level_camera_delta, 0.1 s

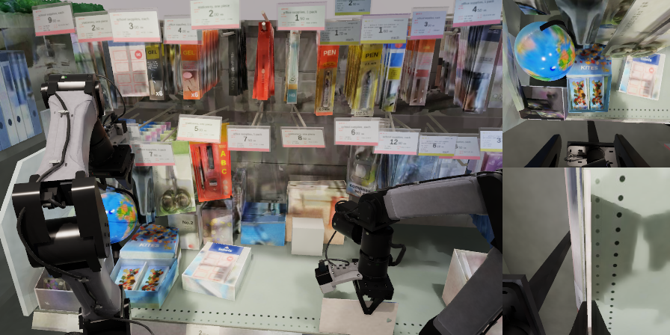R 249 567 602, 0 100 -4, 10 4 99, 3. L -291 326 709, 6 89 45, 100 -3 -7, 53. Camera 642, 0 38 93, 100 0 0

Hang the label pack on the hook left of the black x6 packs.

R500497503501500500497 L518509480501483491483
